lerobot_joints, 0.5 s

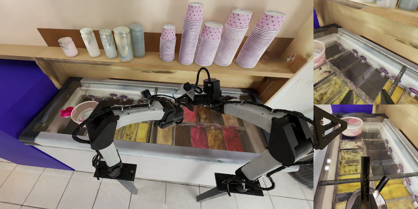R joints 30 93 64 -1 -45 -27, 326 13 251, 18 92 -35, 98 -16 8, 9. L joints -55 94 72 -79 -77 -108, 287 186 264, 77 60 -23, 63 -77 11, 33. Camera -161 77 783, 64 7 -76, 10 -100 0
{"right_j1.pos": 29.9, "right_j2.pos": 93.2, "right_j3.pos": 64.1, "right_j4.pos": -1.0, "right_j5.pos": -45.2, "right_j6.pos": -27.0, "right_grip.pos": 9, "left_j1.pos": -54.9, "left_j2.pos": 94.0, "left_j3.pos": 72.0, "left_j4.pos": -79.2, "left_j5.pos": -76.7, "left_j6.pos": -108.1, "left_grip.pos": 36}

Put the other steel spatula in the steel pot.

{"right_j1.pos": 31.5, "right_j2.pos": 93.4, "right_j3.pos": 66.5, "right_j4.pos": 3.2, "right_j5.pos": -49.5, "right_j6.pos": -31.2, "right_grip.pos": 0, "left_j1.pos": -54.9, "left_j2.pos": 94.0, "left_j3.pos": 72.0, "left_j4.pos": -79.2, "left_j5.pos": -76.7, "left_j6.pos": -108.1, "left_grip.pos": 37}
